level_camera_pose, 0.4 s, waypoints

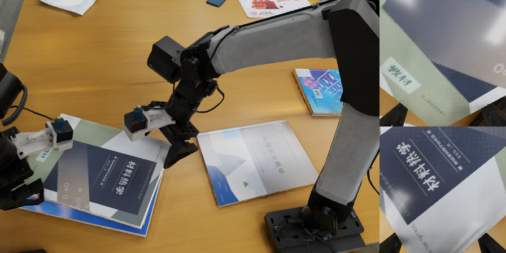R -27 499 312, -42 84 -35, -59 4 81, 95. L -260 493 223, 10 99 5, 59 -1 -80, 95. Camera 567, 8 80 60, 100 -9 0
R493625328458584465441504581095 L435623306510599505559499420095

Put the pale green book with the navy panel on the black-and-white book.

R486620330452580464437497578095 L437621310518598513561499421095
